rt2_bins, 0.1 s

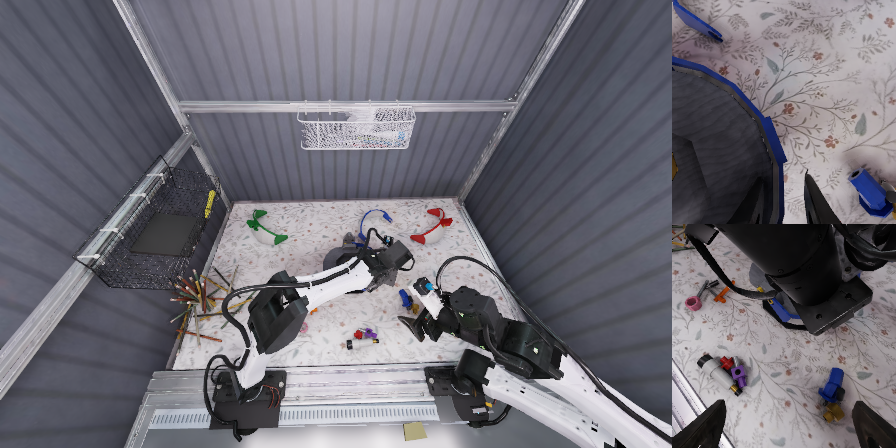R 154 -151 180, 56 53 -64, 69 -72 0, 90. L 304 -102 97, 47 -24 -85, -37 -93 6, 26. Camera -59 56 792, 64 -1 -77, -2 -100 -1

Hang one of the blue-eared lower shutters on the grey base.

0 128 128 128 128 128 128 0 128 128 128 128 128 128 180
